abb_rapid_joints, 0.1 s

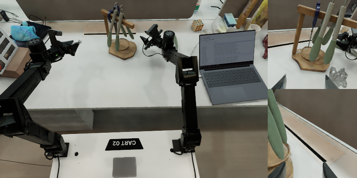R joints 4 146 106 35 -43 -13, 655 -133 107, 67 73 -8, 74 -66 15, 46. L joints 4 88 61 11 41 -5, 464 229 244, 77 -60 -23, -54 -79 29, 46. Camera -138 -47 847, 48 -1 -88, -3 -100 0
T_ROB_R: MoveAbsJ [4.3,145.7,106.3,34.9,-42.7,-13.2], vmax, fine, tool0;
T_ROB_R: g_MoveTo 45.9;
T_ROB_L: MoveAbsJ [4.2,87.6,61.4,10.8,40.8,-5.4], vmax, fine, tool0;
T_ROB_L: g_MoveTo 46.0;

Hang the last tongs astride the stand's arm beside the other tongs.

T_ROB_R: MoveAbsJ [3.1,141.9,109.0,15.9,-39.4,-18.2], vmax, fine, tool0;
T_ROB_R: g_MoveTo 45.7;
T_ROB_L: g_MoveTo 45.8;
